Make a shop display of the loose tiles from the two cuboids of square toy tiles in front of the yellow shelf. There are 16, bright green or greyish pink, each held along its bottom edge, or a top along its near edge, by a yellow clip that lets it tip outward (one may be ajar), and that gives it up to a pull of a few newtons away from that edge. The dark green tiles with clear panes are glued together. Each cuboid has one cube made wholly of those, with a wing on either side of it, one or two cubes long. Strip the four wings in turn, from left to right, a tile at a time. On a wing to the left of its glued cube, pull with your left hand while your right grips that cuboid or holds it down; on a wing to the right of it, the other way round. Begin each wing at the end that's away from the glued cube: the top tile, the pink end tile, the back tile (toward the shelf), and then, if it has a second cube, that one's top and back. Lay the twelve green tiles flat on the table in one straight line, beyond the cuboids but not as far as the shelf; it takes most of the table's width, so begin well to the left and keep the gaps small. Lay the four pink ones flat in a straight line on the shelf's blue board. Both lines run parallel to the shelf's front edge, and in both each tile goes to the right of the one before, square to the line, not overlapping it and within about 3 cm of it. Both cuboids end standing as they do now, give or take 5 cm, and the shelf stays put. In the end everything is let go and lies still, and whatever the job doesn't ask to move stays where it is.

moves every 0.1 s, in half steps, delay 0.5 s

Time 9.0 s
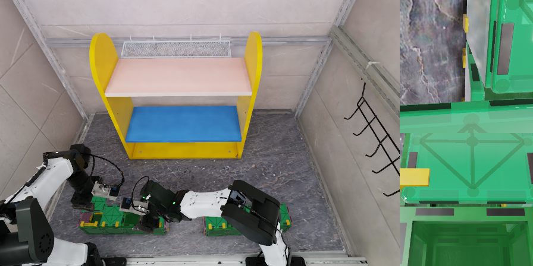C550 R442699319426567501501500600081 L403694331500600491499491400070

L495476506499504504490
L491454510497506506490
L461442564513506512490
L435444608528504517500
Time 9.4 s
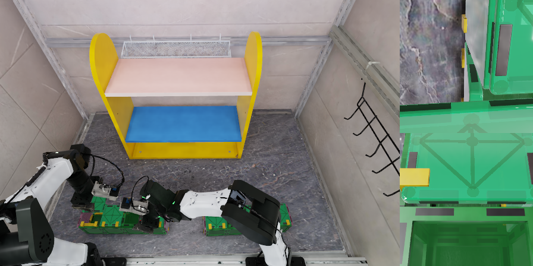C550 R442699319426567501501500600081 L403694331500600491499491400070

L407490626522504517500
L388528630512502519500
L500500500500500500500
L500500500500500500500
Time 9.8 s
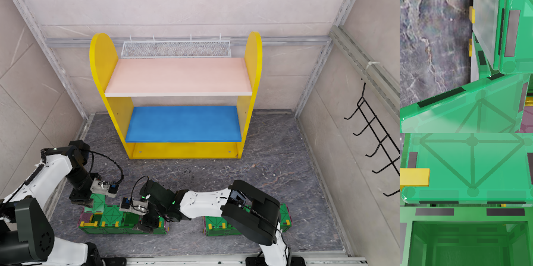C550 R442699319426567501501500600081 L402689334498600493499493400061

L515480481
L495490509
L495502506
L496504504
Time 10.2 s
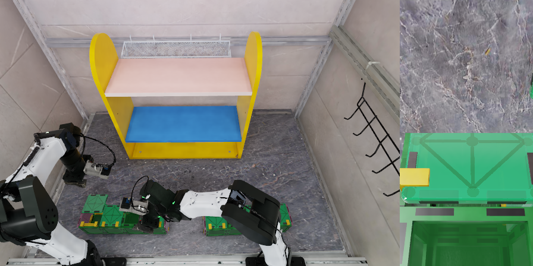C550 R442699319426567501501500600081 L390688351491600500500500400060

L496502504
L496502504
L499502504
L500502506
